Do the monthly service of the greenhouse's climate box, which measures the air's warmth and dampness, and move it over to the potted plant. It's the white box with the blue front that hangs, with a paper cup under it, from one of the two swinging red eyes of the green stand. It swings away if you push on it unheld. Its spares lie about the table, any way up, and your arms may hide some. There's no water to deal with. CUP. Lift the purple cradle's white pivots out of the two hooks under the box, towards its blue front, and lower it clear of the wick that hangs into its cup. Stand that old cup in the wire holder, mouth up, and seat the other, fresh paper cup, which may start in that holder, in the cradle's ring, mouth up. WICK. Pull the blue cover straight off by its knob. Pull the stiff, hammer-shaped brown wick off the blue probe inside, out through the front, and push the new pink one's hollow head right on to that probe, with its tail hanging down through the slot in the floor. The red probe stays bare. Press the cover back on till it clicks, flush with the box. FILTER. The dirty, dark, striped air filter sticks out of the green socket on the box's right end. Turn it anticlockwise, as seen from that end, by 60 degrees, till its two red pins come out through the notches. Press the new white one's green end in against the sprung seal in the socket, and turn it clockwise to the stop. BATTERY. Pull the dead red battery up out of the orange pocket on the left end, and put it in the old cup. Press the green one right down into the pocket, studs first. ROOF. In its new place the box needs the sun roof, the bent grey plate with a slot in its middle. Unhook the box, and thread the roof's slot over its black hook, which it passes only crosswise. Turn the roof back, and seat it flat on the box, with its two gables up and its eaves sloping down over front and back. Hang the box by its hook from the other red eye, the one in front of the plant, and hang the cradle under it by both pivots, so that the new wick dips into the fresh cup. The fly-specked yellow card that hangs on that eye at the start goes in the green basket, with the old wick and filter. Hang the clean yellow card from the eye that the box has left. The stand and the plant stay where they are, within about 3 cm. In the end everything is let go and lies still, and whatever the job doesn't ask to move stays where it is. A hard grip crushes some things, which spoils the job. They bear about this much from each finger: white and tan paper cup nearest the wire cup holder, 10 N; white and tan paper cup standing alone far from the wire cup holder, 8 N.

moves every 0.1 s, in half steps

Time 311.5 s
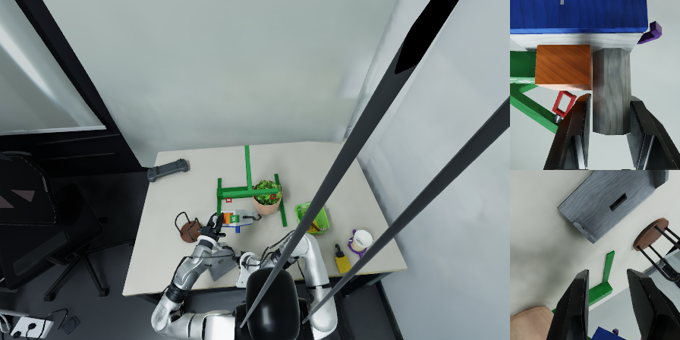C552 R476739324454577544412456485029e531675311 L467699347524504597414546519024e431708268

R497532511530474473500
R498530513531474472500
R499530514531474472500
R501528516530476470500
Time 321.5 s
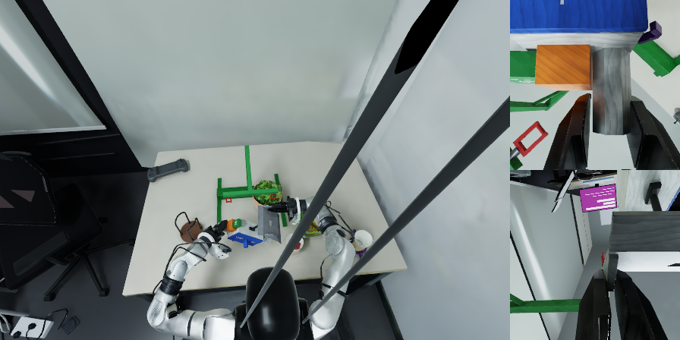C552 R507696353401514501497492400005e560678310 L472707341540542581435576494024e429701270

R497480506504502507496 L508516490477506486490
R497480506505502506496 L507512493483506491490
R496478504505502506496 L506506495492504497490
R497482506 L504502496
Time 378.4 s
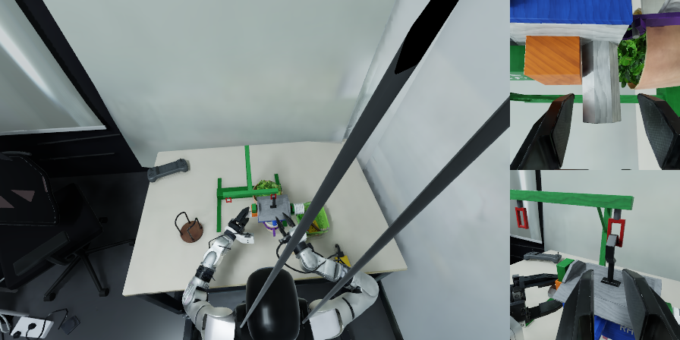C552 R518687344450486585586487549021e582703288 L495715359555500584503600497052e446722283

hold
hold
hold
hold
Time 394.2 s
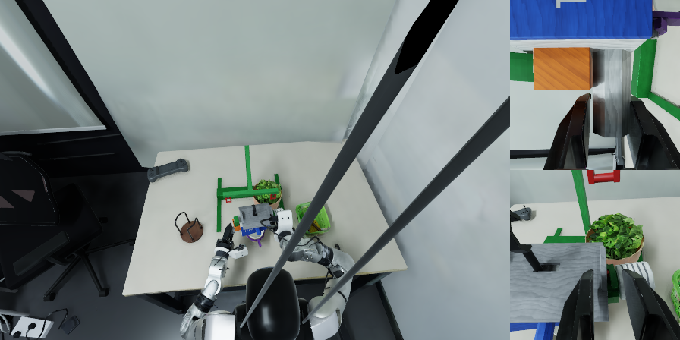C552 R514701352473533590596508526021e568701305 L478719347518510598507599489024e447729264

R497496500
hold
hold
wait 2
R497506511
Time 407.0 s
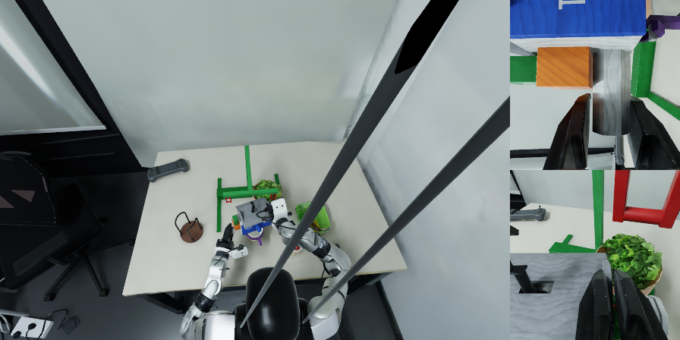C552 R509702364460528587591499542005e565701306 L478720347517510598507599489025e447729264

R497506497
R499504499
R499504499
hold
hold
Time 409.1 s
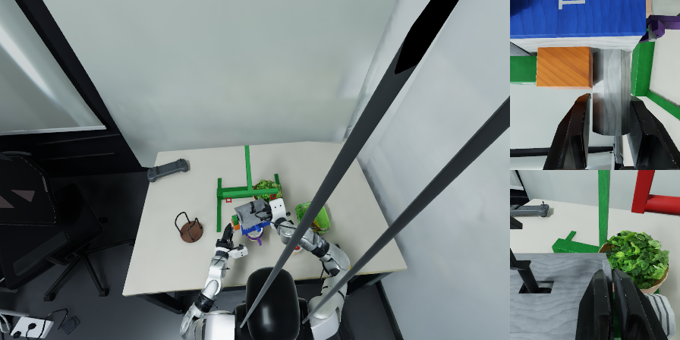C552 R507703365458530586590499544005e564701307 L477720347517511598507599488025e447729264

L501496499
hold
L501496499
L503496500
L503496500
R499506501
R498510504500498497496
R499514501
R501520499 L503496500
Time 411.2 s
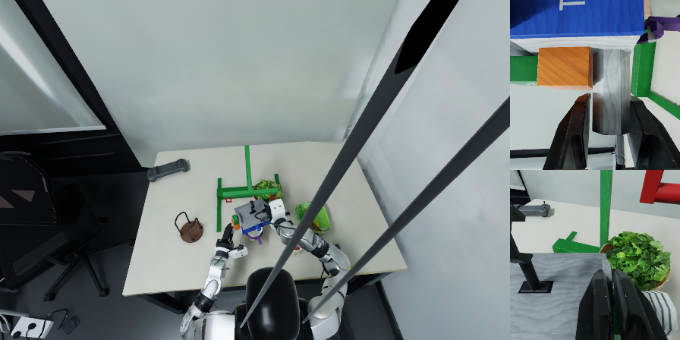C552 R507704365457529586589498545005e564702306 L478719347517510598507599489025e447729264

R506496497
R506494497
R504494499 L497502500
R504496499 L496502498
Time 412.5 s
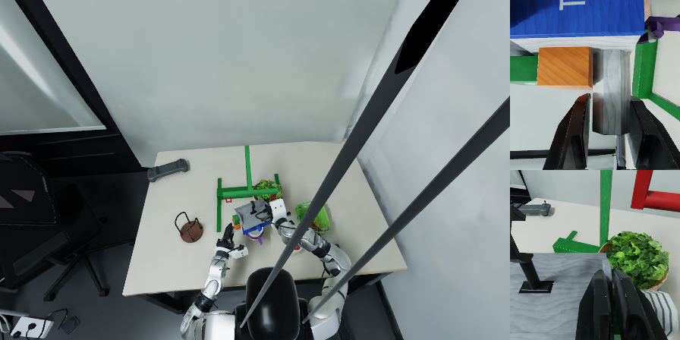C552 R507704364456530585589498546005e565701306 L478719347518509598507599489025e447729264

R500494508 L497504500
R502494509
R503494506
R503492506
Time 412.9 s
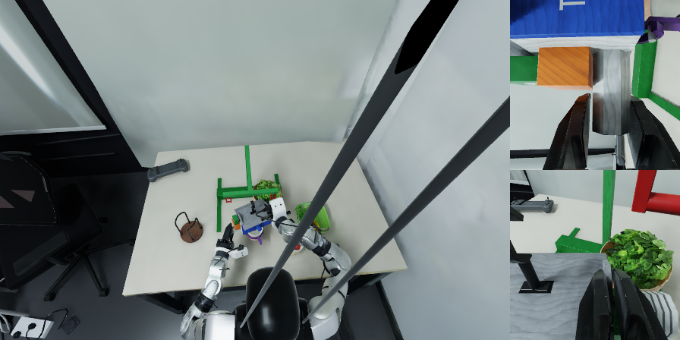C552 R507704365455532583588499548005e565700307 L478719347518509598507599489025e447729264

R503492506
R504492504
R503492503
R501492501
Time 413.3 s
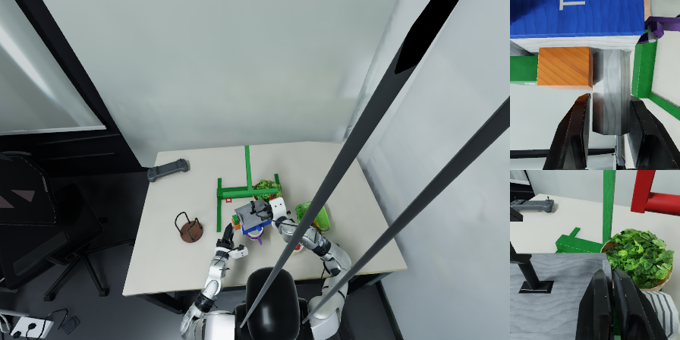C552 R507704365455532583588500548005e565700307 L478719347518509598507599489025e447729264

R500492503
R501494501
R501496501
hold
R501498501
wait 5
R500496506
R498494507501498499496
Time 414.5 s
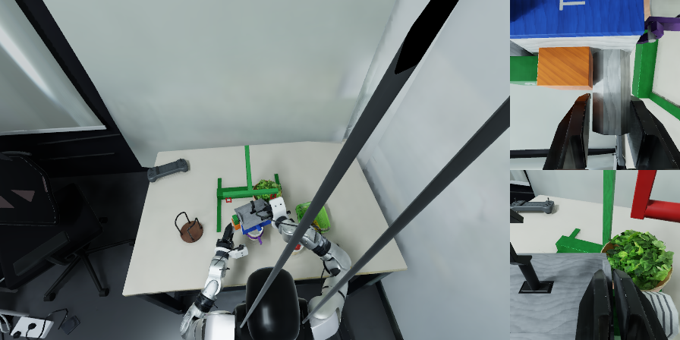C552 R507703365455531584588500547005e565700307 L478719347518509598507599489025e447729264

R498494507
R494502500
R493506495
R493506495
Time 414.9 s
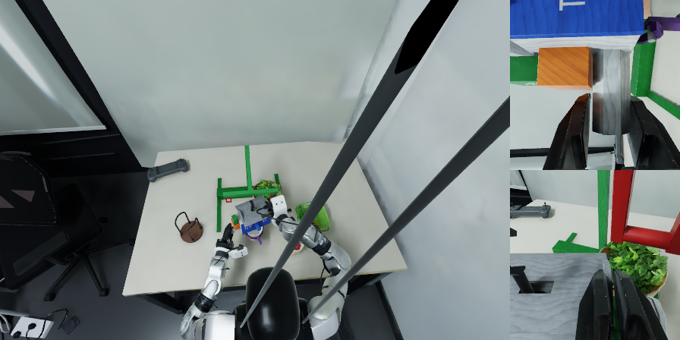C552 R508702367456530585589500546005e565699307 L477719347517510598507599489025e447729264

R493506495
R493506495
R495506494
R496506496
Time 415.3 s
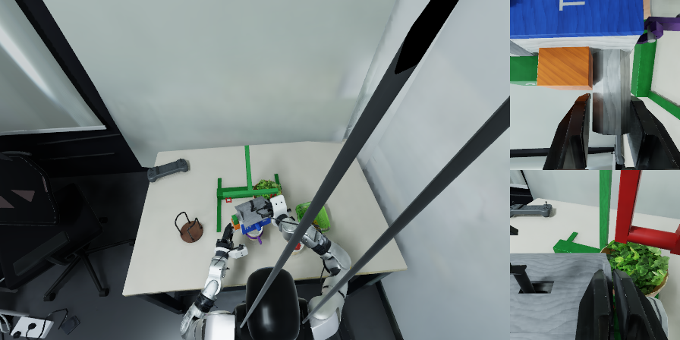C552 R507702366455531584588499547005e565699307 L478719347517510598507599489025e447729264

R496506496
R497504497
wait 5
R497502500
R494506500
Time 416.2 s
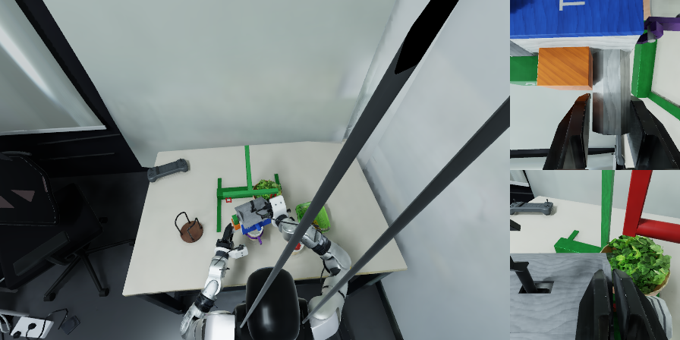C552 R507703366455531584588499548005e565699307 L478719347517509598507599489025e447729264

R494506500
R496504501
hold
hold
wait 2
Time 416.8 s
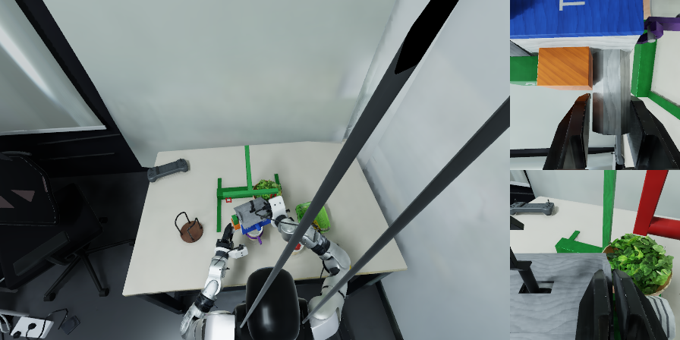C552 R506703366455531584588498548005e564700307 L478719347517510598507599489025e447729264

hold
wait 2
R500508500
R500512500
R500516500
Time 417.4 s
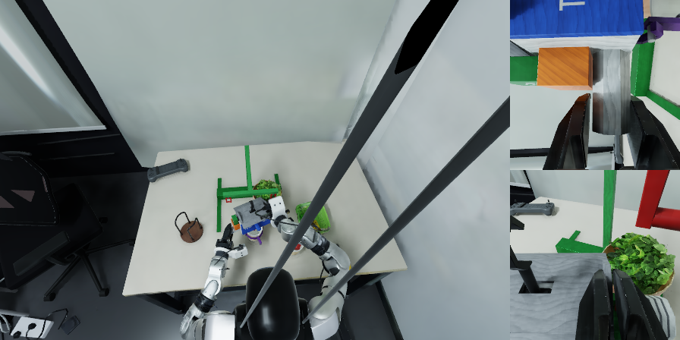C552 R506704366454531584588500548005e564700307 L477720347517511598507599488025e447729264

R500518497 L501496501
R500516497 L503494500
R502518496 L503492500
R502524496 L501492501
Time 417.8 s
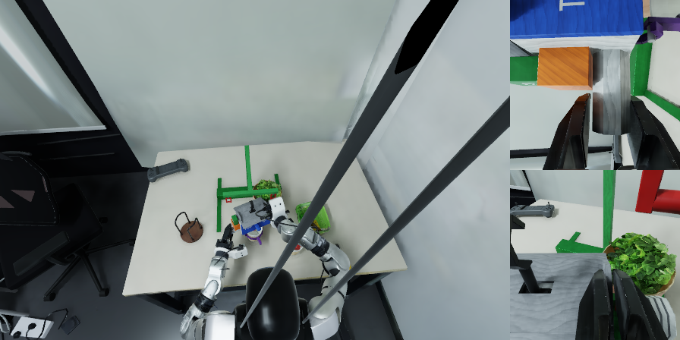C552 R506704366454529584588500548005e564701307 L477721347517512598507599487025e447729264

R500500500500500500496 L501492501
R500500500 L501492501
R501500499 L500492500
R503502497 L500496500
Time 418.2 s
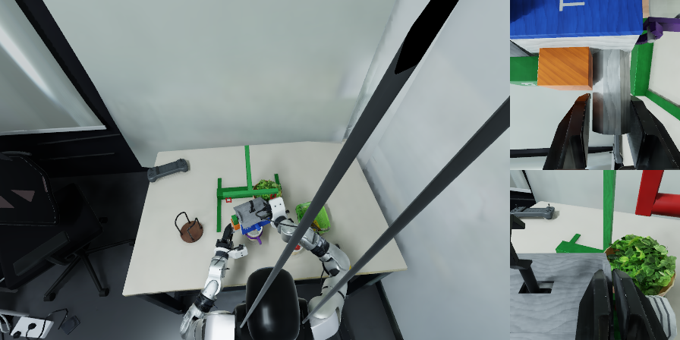C552 R506704366454528584588500548005e564702307 L477720347517511598507599488025e447729264

R503502497 L500496500
R504504499
R503506497
R503506497
R501504499490496495496
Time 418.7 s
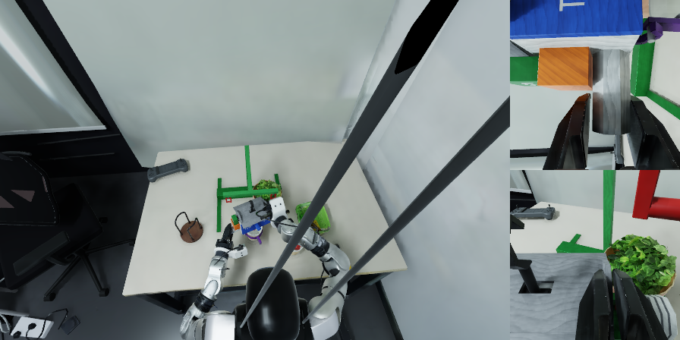C552 R506704366454528584588500548005e564701307 L477720347517510598507599488025e447729264

R499502501483492493496
R499502501481490493496
R500500497483492496496
R500500497489494499496
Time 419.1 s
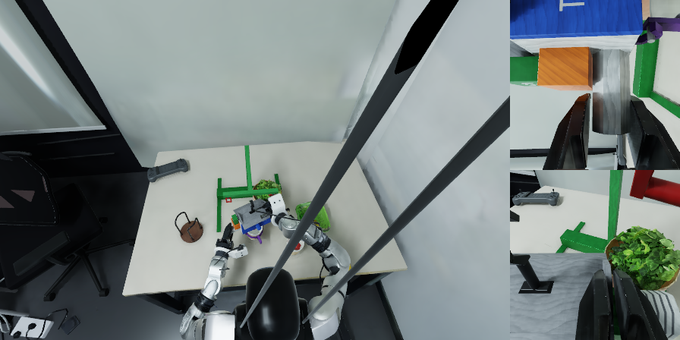C552 R506704366451538579585501552005e564698308 L478719347518509598507599490025e446729264

R500496500 L500506500
R501494501 L497506500
R499494501 L497506500
R499492501 L499504501
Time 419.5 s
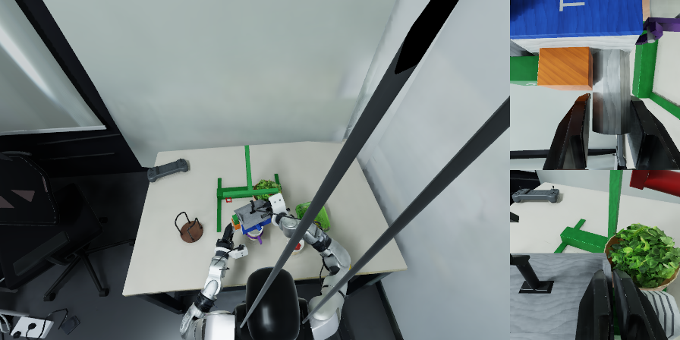C552 R506705366451539578585502552005e564697308 L478719347518509598506599490025e446729264

R499492501 L499504501
R499492501 L499504501
R499492501 L497504500
R499492501500500503515 L497504500
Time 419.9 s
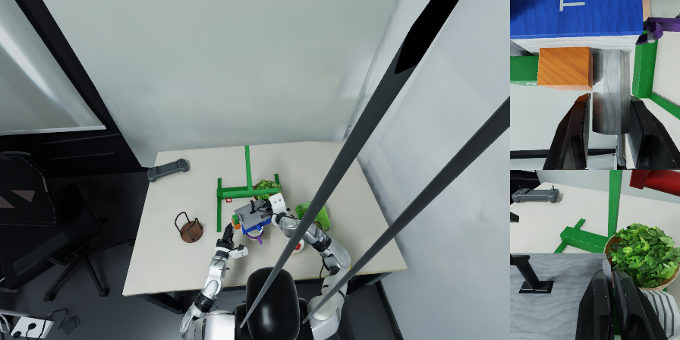C552 R506705366451540578585502552006e564697308 L478719347518509598507599490025e446729264

R499492501500500503515
R499490501501500501511
R497490500
R499490501
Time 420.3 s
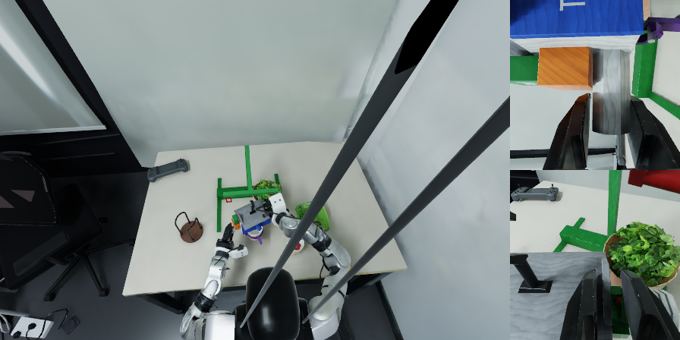C552 R506705366452540578585502552018e564697308 L478719347518509598507599489025e446729264

R497490503
R497490503
R503488492
R509484483
R512482478
R510484475 L501504499
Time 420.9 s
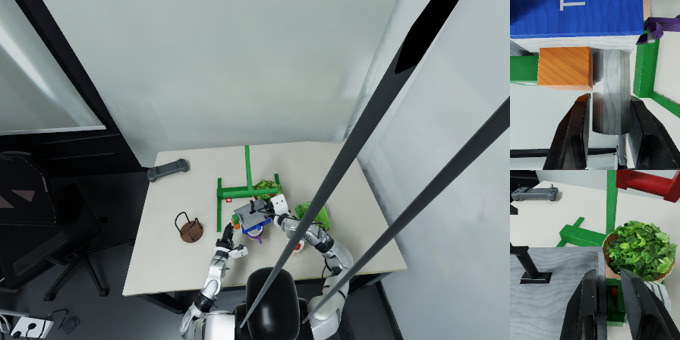C552 R508704364452540578585502552018e566697307 L478719347518509598507599490025e446729264

R508486479501500501500e503512494 L501504499
R505488485e496514498
R503488489
R506486489
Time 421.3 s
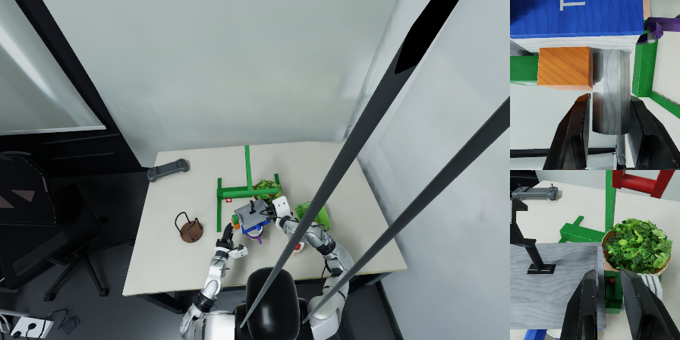C552 R509703361452540578586502552018e566699306 L478719347517509598507599489025e446729264

R505490485500498500500
R508490485
R506492489e496512498
R502492493e493514501
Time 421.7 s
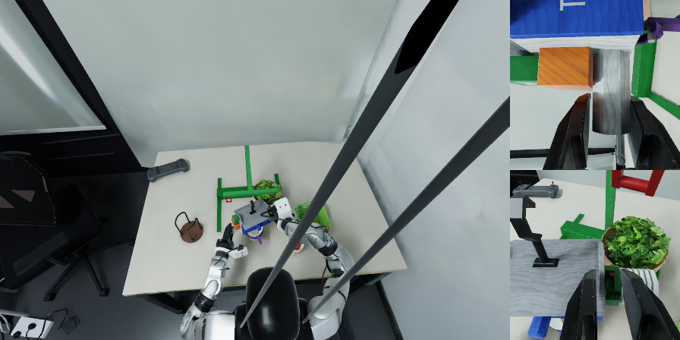C552 R510702359452541577585502552018e567699306 L478719347518510598507599489025e447729264

R500494497
R504494502
hold
R500496500
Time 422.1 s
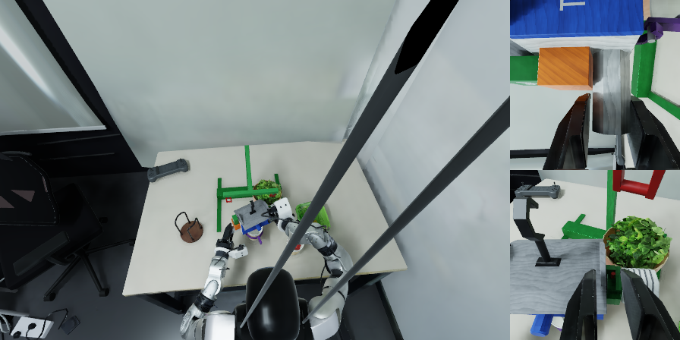C552 R511702359452541577585502552018e566700306 L478719347518510598507599489025e447729264

hold
hold
hold
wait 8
R527488500
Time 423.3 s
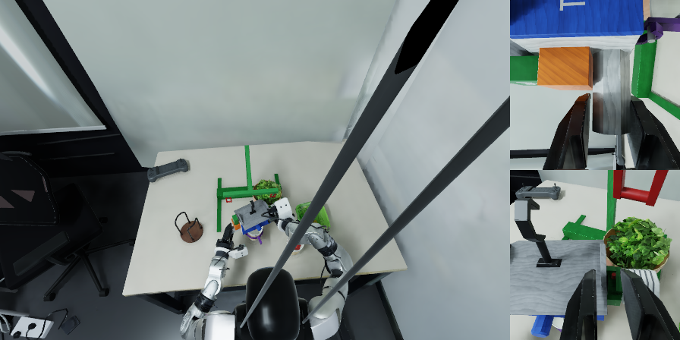C552 R511701359452540578585502552018e567700305 L478719347518509598507599489025e447729264

R555476499503498503500
R562474498
R560470495503494503500
R563466495503494503500
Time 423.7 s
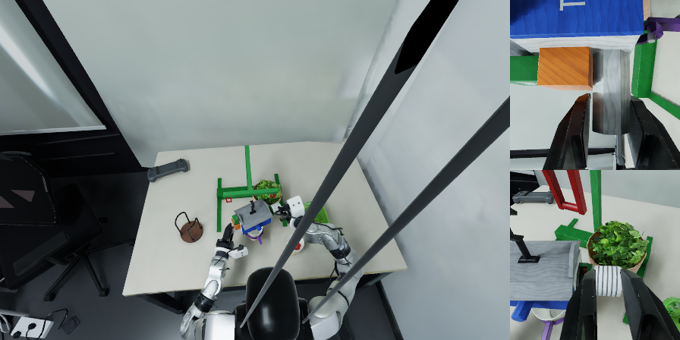C552 R522697359451538578585501553018e574697301 L478719347518509598507599489025e447729264

R564470496503496503500e527494476
R564468491505494506500e526502472 L520486504507510502490
R567464485510490508500 L541474506511520503490
R566464484511492506500 L549468507514526504490
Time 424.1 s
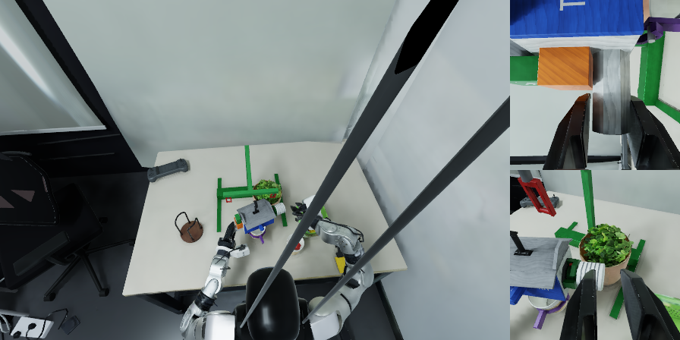C552 R533692357446534577582503557018e579697295 L482716347524505597505600493025e446729266

R552460477515494505500 L550474511513528502490
R541464474520494504500 L546478515510528502490
R534464472523494501500 L543480518510526502490
R521470481517496501500 L528490513504518502490
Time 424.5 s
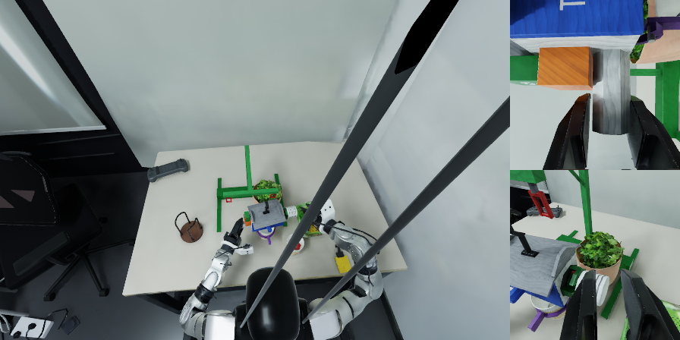C552 R540687353443526578580500560018e584698289 L490712348539499592504600499025e446727271

R501478486514500498500 L518498514503514500490
R485492489512504495500 L513498515503512500490
R479500489509504495500e491518511 L515496516504512502490
R479504489506502497500e489518512 L513496515504512502490
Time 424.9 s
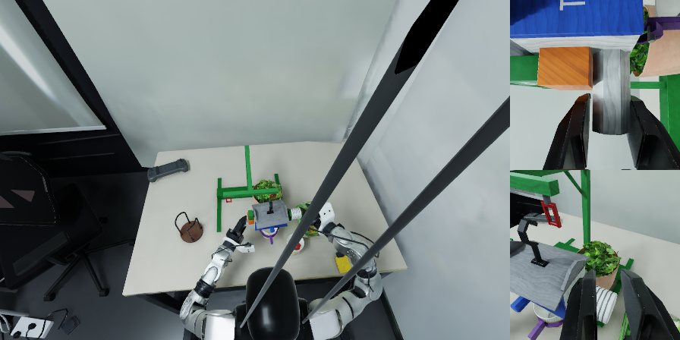C552 R538684351444520581581493558018e583699288 L493712350546498589503600501025e445726274

R483506491504502496500 L509498513503510500490
R485504492506504495500 L506498513503510500490
R483506493504504496500 L506496513503508500490
R482506492503502497500 L506494513503508500490
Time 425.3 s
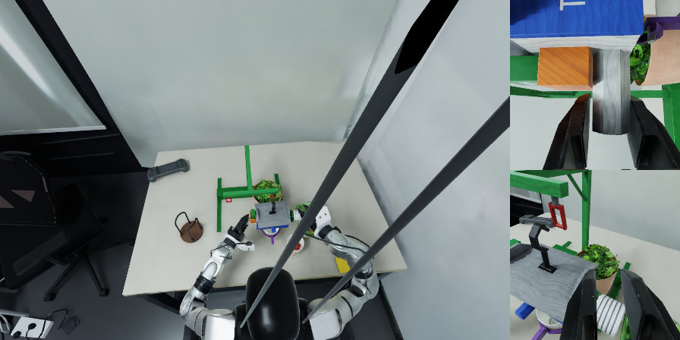C552 R536684350447517583583489555018e582701290 L495712351552497586502600502025e445725276

R488506495 L504496510
R492506497 L498496507
R496506501 L496496504
R497506500 L496492504
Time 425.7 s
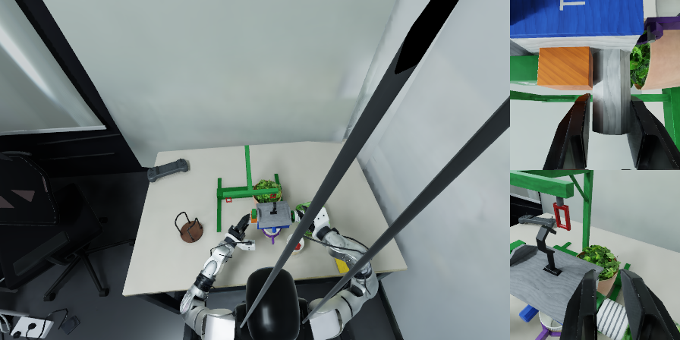C552 R535684349447517583583488555018e582701290 L495712351553497585502600502025e445724277

R497506500 L494492505
R497506500 L494492505
R497506500 L496494504
L496496504
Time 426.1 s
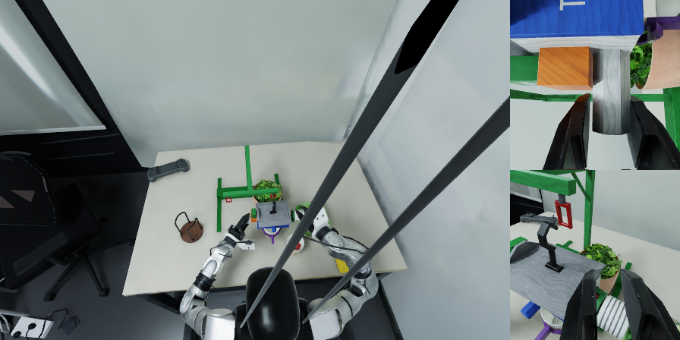C552 R534685349447518583582488556018e582701290 L495712352553497585502600503025e445724277

L497496503
hold
hold
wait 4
L501500504
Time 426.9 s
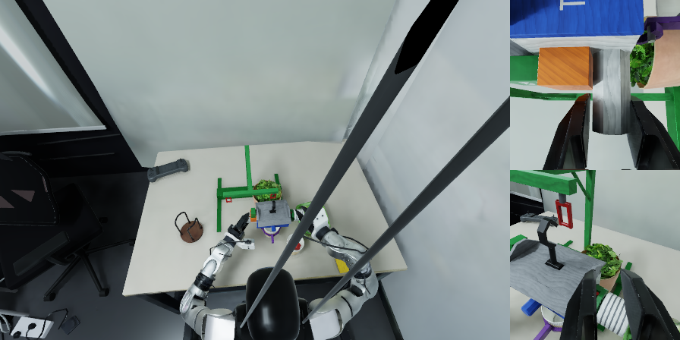C552 R534685349447518583582488556018e582701290 L495711352553496585503600503025e445724278

L502498511499502499490
L503498516
L505502514496504498490
L504504507
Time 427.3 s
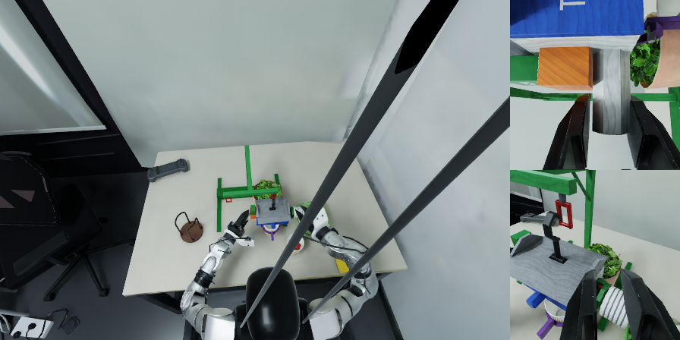C552 R534685349447518583582488556018e582701290 L495710355554496584503600503025e445723280

L504506502
L503504500
L503504500
L503504500
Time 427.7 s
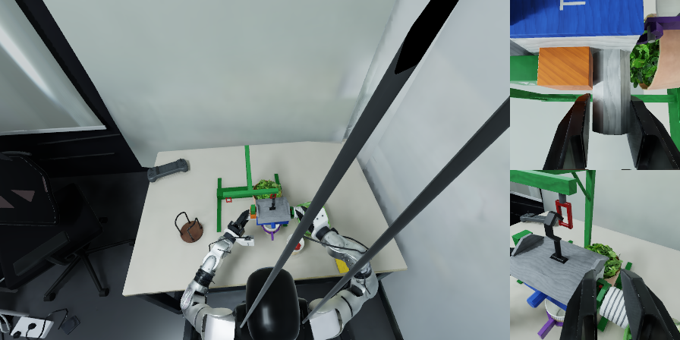C552 R534685349447518583582488556018e582701290 L495710355554496584503600502025e445723280

L504504499
L503502500
L501502499
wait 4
L500502506
L499502511
